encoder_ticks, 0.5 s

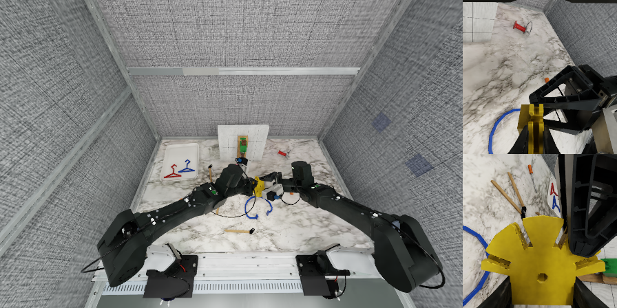R joints 19 80 41 0 -45 -88, 292 -74 158, 29 85 -44, 60 20 77, 54. L joints -47 84 55 -3 9 -34, 280 -33 197, 47 -72 -51, -48 -69 54, 14. Camera -57 67 796, 64 0 -77, 0 -100 0
2267,2954,2513,2053,1537,1043,54,1514,3001,2671,2017,2149,1661,14

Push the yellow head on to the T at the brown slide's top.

2236,2919,2511,1978,1511,1002,67,1519,3000,2666,2065,2141,1621,0
